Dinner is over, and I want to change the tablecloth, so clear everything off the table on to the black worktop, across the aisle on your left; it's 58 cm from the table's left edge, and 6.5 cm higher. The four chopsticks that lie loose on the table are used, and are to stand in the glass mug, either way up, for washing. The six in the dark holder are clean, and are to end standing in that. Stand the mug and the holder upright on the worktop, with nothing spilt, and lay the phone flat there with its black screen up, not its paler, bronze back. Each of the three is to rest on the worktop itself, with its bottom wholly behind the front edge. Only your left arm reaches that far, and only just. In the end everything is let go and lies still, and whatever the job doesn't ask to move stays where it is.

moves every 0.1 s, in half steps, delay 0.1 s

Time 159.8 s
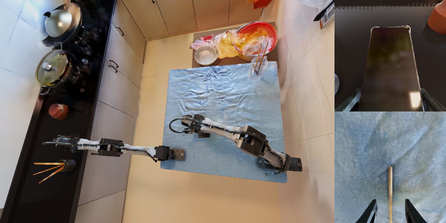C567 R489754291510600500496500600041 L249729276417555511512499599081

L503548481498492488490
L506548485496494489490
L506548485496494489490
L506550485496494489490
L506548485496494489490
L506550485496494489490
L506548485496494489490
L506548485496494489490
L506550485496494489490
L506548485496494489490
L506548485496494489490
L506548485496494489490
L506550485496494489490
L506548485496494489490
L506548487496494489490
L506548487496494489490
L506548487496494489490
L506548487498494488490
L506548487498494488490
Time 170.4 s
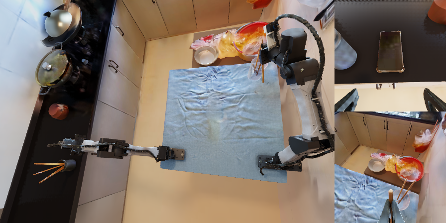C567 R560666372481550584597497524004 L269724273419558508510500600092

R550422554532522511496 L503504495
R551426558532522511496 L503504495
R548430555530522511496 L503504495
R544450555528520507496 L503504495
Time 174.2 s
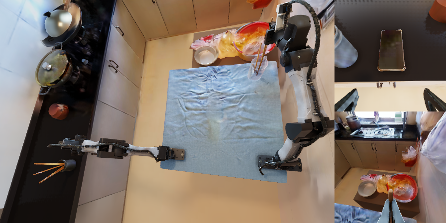C567 R570665392491532594600501509004 L269724272420559507509500600092

R502494498
R502494498
R501494496
R501494496
R501500496 L509500505
R501506496 L516498511
R501524496 L539494526
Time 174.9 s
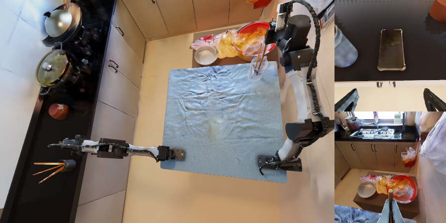C567 R570666392491533594600502509004 L271725272420560507509500600092

R501530492 L554484543
R502528486506500499496 L564478554
R503512483512500500496 L564470564501502508500
R503496481516500501496 L559472561502502510500
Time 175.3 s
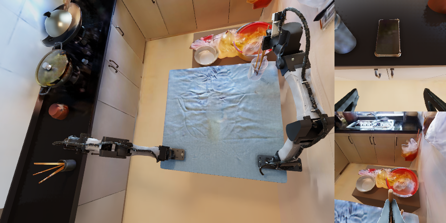C567 R570681393491539592600502509004 L283724277422562507509500600092

R503490483518500501496 L560480555502500510500
R502496486518500501496 L561486550501498508500
R502506487516500501496 L563488550501498506500
R502494489514500500496 L541486540501498506500
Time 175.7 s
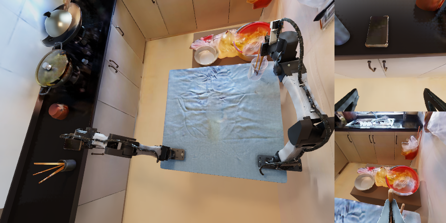C567 R570689391491537592600502509004 L295722285422562507510500600092

R500498490514500500496 L543486537501498508500
R502502489516500501496 L549490538501496506500
R502520487514500500496 L566498543
R502508489512498500496 L547494539
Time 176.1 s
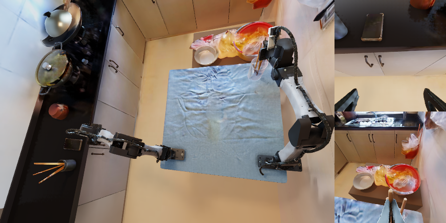C567 R570698390492537593600502508004 L305720290421561507509501600092

R501500492512498500496 L549494538
R501496494514498500496 L555500535
R499514492512498500496 L569506537
R499510492510498500496 L554502533
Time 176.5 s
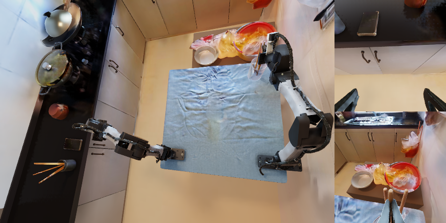C567 R571704390492536593600502508004 L315719296420559507510501600092

R497500494510498500496 L554500533
R497492496510498500496 L560508530
R497500496508498501496 L574516532
R497502496506498499496 L560514528
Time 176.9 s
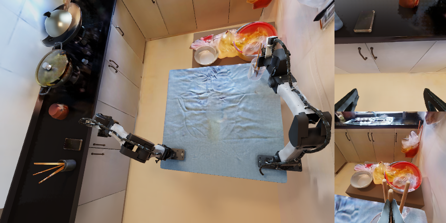C567 R571707389492533594600501508004 L325718302419558508510500599092

R497498496 L557512525
R499502496 L561514526498494498500
R499504494 L576518528495494497500
R499504494 L561516524495496497500
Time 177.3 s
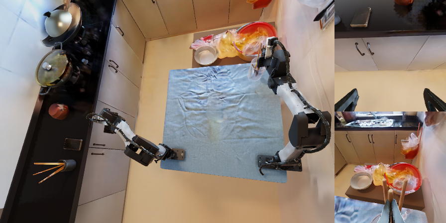C567 R571707389492531595600501508004 L336718308419557509511499599092

R497504494 L560514520496494499500
R499506494 L564516517495494497500
R497504494 L577520521493494497500
R497506494 L562516520495496497500
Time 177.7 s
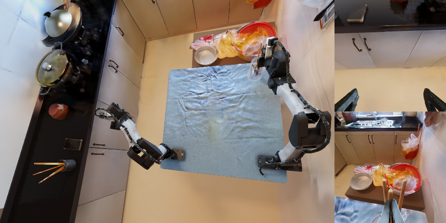C567 R571707390492531595600501508004 L347717313419557511512499599092

R499506494 L561518514494496499500
R499506494 L565520513494500499500
R499506494 L578522519492504501500
R499506494 L562516516494504501500
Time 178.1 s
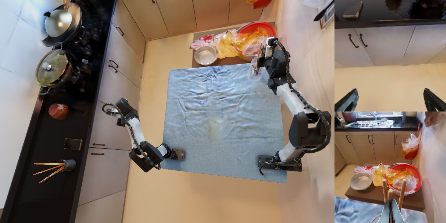C567 R571707390492530595600501508004 L358718318419557514515498599092

R497504494498498500522 L559516514492506501500
R497506494498498498522 L561516514492510503500
R497504494498498498517 L576518519493518505500
R497498496 L562516516492514503500
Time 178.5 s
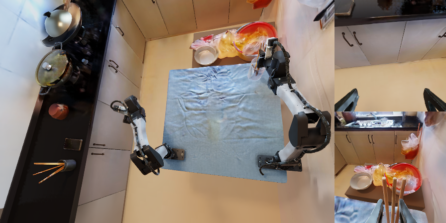C567 R571707389492531595600501508025 L369719322420556521524498597092

R497498496 L558514517493514505500
R497496496 L562516520493518505500
R497496496 L577520523493524507500
R497496496 L560516518495518507500
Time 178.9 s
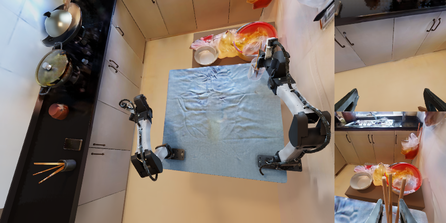C567 R571707389492531595600501508026 L380720326422554531536498593092

R499494492 L558512518495518507500
R498490488 L561510522497518509500
R499486484 L576512528497524509500
R499484484 L559510522499518508500
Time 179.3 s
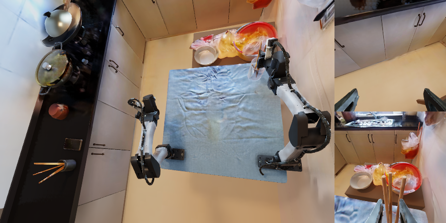C567 R571708389492532594600501508026 L392721330426553541549500587092

R500470474 L557508523499516508500
R500458464 L563508524501518508500
R500448455 L576510530501524508500
R500450464 L561512522499518508500
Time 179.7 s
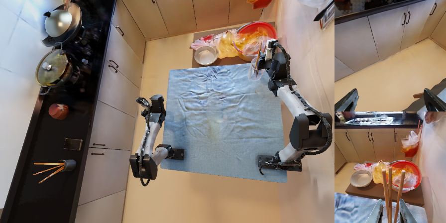C567 R571707385492532594600501508026 L403722333431550552560499580092

R503452459 L559514522499518508500
R504460453 L565514525500520510500
R506462440 L578520529500524510500
R504464451498500500500 L561520526499518508500
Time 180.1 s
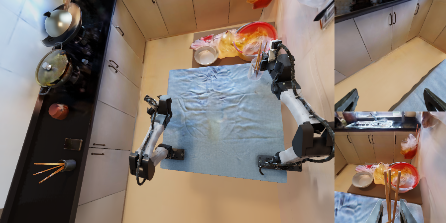C567 R572701380492531595600501507026 L414722337438548562570498571092

R505464446498500498540 L559518524499518508500
R508472442494502499540 L566516527502520510500
R512478429490502500540 L580518529500526510500
R512480441492502499528 L567518525500520510500
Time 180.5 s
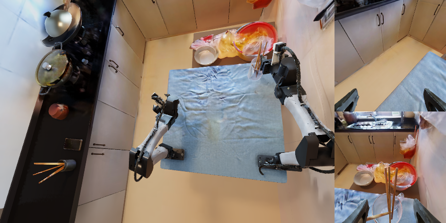C567 R573697372493532594600501507074 L425724340446546570578497562092

R517482436492504499519 L565518525500520510500
R520490430489506498505 L571518526500522512500
R524496417486508498500 L584520530502528512500
R519492432487506498500 L569518525500522512500
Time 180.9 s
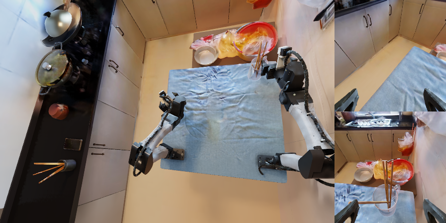C567 R576694362495535593600501505092 L437725344454544577586498552093

R520490430487506498500 L567516525502522510500
R524496425486508498500 L573518526502524510500
R528502412484510499500 L590520529504530510500
R522500427486508498500 L575518526501524508500
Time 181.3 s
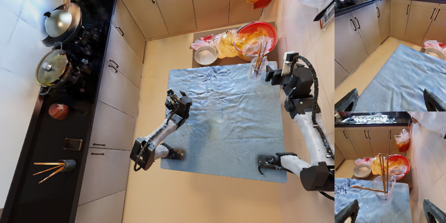C567 R580691352499539592600501501092 L447726347463541583591499541093

R522500425486508498500 L577516525503526508500
R523504423484508499500 L586516528503528506500
R527506410482510499500 L601518531503534506500
R522502425484508499500 L588516528503528506500
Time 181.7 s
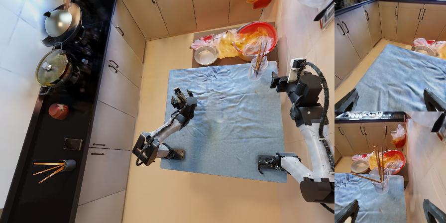C567 R583689342503543590600500497092 L457729349472539588595501530093

R519504432486506498500 L590508529505530503500
R516510440484506499500 L597504532506530501500
R517506436484506499500 L611506534506536501500
R511500447488504500500 L594508529506530501500
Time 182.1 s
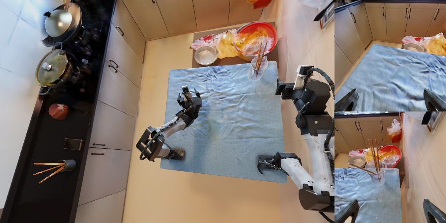C567 R587690333506548588600500493092 L469731352484537591598501517093

R509494458492502499500 L594510527506530501500
R505492471 L600508528506532501500
R502490475 L615510531508536501500
R499484480 L595510524506532501500
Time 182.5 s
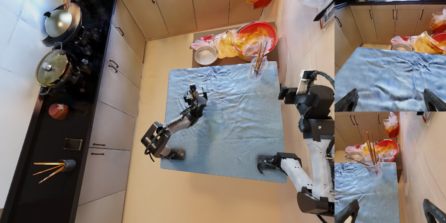C567 R589691329508552585600500490092 L480732356496535594600501504093

R497482482 L595510522506532501500
R496484487 L601510521506534501500
R494484491 L618512524508538501500
R494486491 L598514518506532501500
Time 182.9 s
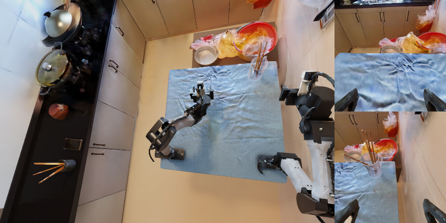C567 R589691327509552585599500490092 L492733359509533594600500491093

R494484491 L598516516506532501500
R494484491 L602514517506534501500
R494484491 L617516521508538499500
R495484493 L598518514506534501500
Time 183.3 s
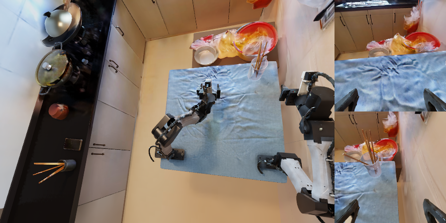C567 R589691327509552585599500490092 L504734362521531593597500478093

R495484493 L597520512506534501500
R495484493 L601520511506536499500
R495482495 L618520514508540499500
R495482495 L599522507506534499500
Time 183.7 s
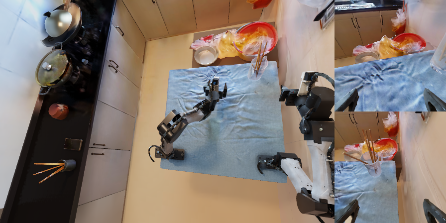C567 R589691327509552585600500490092 L516735364534528590593499464093

R495482495 L598524505506534501500
R495482495 L602524505506536499500
R495482495 L615524509508540499500
R495482495 L596528502506534501500
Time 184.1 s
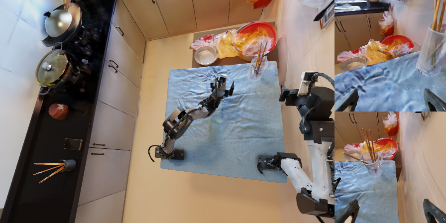C567 R589691327508552585600500490092 L528736367546526585588499452093

R495484497 L597530498506536501500
R498490498 L599530499506536499500
R498498500 L606530502506538499500
L586532495504532501500
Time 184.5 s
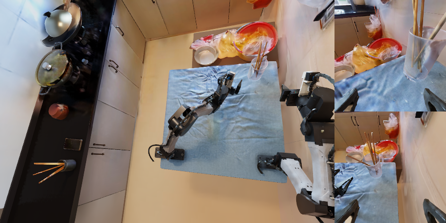C567 R588688326508551586600500491092 L540737370558522578581498441093

L573536489503528504500
L567540489503526504500
L565542491503524504500
L559548490501522506500
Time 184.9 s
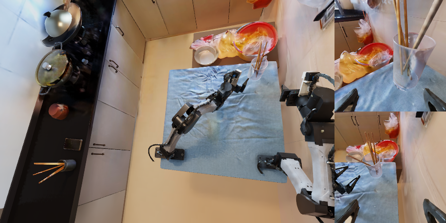C567 R588688326508551586600500491092 L547736371566519573574498433093

L551548489499520506500
L545546488499518506500
L543544489499518506500
L541546489499516506500
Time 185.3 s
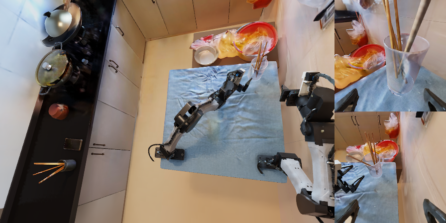C567 R588688326508551586600500492092 L552736371570518569571498429093

L541546489499516506500
L537548490499514506500
L533548488499512506500
L526548487499510506500
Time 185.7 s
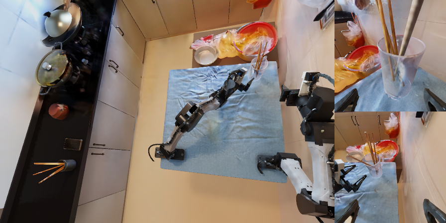C567 R588688326508551586600500492092 L554737371572518567568498427093

L524546488499510506500
L522544486499510506500
L522544488499508506500
L520544488499508506500
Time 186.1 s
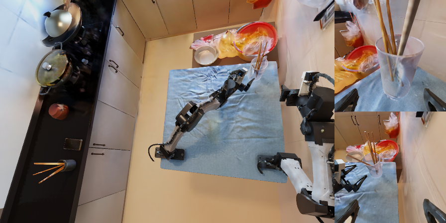C567 R588689327508551586600500492092 L555737371573518566568498426093

L520544488499508506500
L520544488499508506500
L520544488499508506500
L520544488499508506500
L520544488499508506500
L518540489499506506500
L513526492
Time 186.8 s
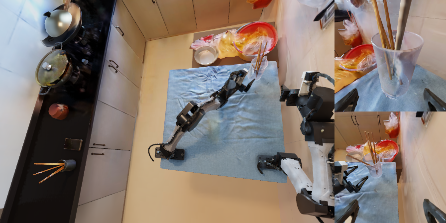C567 R588689327508551586600500492092 L556742370574520564566499425093

L508506497
L502490502
L501490504
L500492502
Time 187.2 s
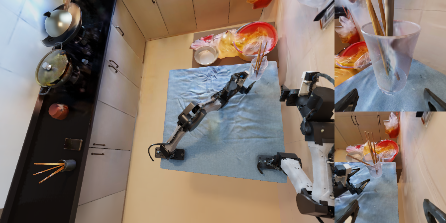C567 R588689327508551586600500492092 L557743369574521564565500424093

L500492502
L500492502
L501492504
L501492504
L500492502
L500492502
L500494502
L500494502
L500494502
L500494502
L505494505
L509492507
L519496515
L526506520
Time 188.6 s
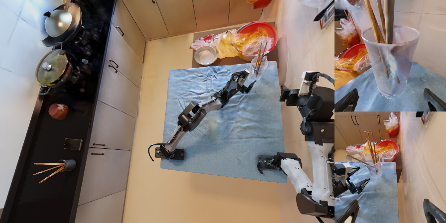C567 R588689327508551586600500492092 L558740370575519564565500424093

L535516525
L537522528495500505500
L540522530495500505500
L540522532495500505500
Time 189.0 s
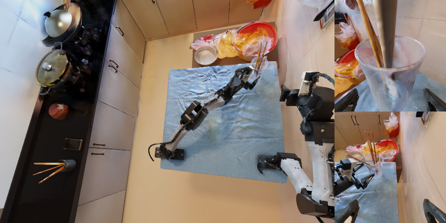C567 R588689327508551586600500492092 L565740376575517564565500424093

L536524530495500505500
L533528527493500507500
L528532522493500507500
L523532518491500508500
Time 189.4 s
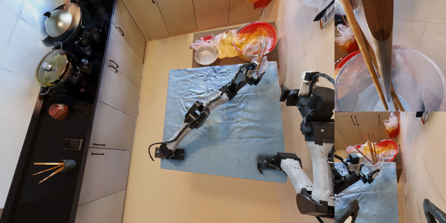C567 R588689327508551586600500492092 L571739381575515564565500424093

L516530513491500508500
L512530508493500507500
L505528503493500507500
L500526500493500507500
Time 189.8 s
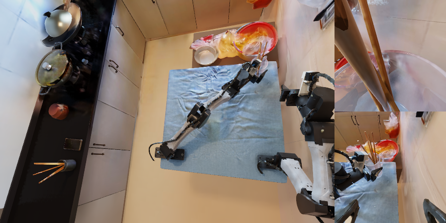C567 R588689327508551586600500492092 L574740383575517564565500424093

L500522498495500505500
L500516498
L500512498
L500512500
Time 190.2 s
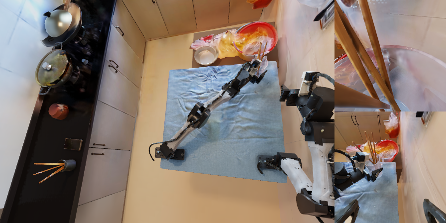C567 R588689327508551586600500492092 L574742383575519564565500424093

L500512500
L500512500
L500512500498500502460
L500512498498500502460
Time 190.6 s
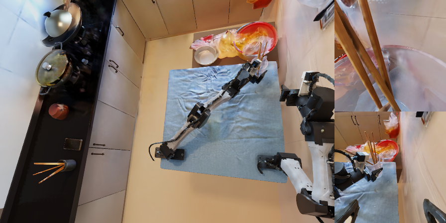C567 R588689327508551586600500492092 L574742383575519564565500424080

L500512500498500502460
L500510500498500502460
L500510500498500502460
L500510500
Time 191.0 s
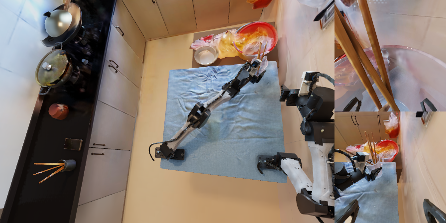C567 R588689327508551586600500492092 L574742383575519564565500424081

L500500500498500500490
L500490500500500498490
L500464500503500495490
L500436500505500493490
L500414500508500488490
L500392500510500486490
L500386500510500486490
L500380500512500486490
L500382500512500486490
L500382500511500484490
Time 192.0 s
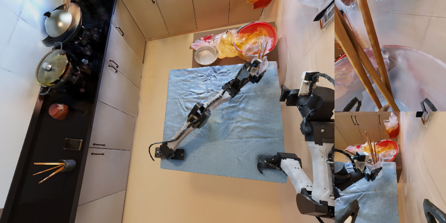C567 R588689327508551586600500492092 L574742383575520564565500424081

L500382500511500484490
L500382498511500484490
L500382500511500484490
L500382500511500484490
L500382500511500484490
L500382500513500484490
L500382500513500484490
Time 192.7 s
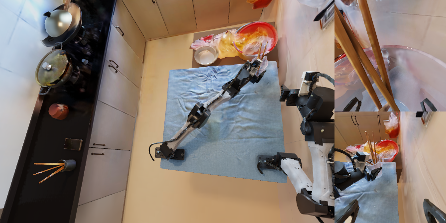C567 R588689327508551586600500492092 L574742383574521563565500424081

L500384500513500484490
L500384500513500484490
L500384500513500484490
L500384500513500482490
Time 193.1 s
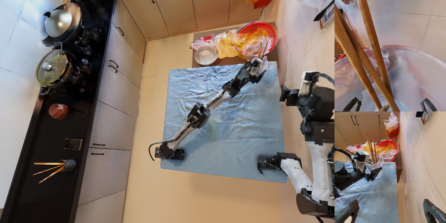C567 R588689327508551586600500492092 L574742383574522563565500424081

L500384500513500482490
L500384500515500481490
L500384500515500481490
L500384500515500481490
L500384500513500482490
L500384500513500482490
L500386500515500481490
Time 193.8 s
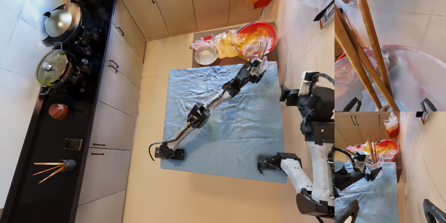C567 R588689327508551586600500492092 L574742383574523563565500424081

L500386502515500481490
L500386502515500481490
L500386502515500481490
L500386502515500481490
L502386502515500479490
L502386502515500479490
L502386502517500479490
L502386502517500481490
L500386502517500481490
L502386502517500479490
L500386502515500479490
L502386502515500479490
L500386502517500479490
L500386502517500481490
L500386502517500481490
L502386502517500479490
L502386502515498479490
L502386502517500479490
L500386502517500479490
L500386502517500481490
L502386502517500479490
L502386502517500479490
L502386502517500479490
L502386502515500479490
L502386502517498479490
L502388502515500481490
L502388502517500479490
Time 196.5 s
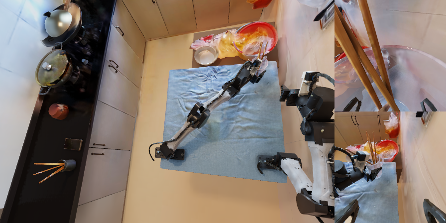C567 R588689327507551586600500492092 L574741383574523563565500424081

L502388502517500479490
L502388502517500479490
L502388502517500479490
L502388502517500479490
L502388502517500479490
L502388502517500479490
L502394502517500481490
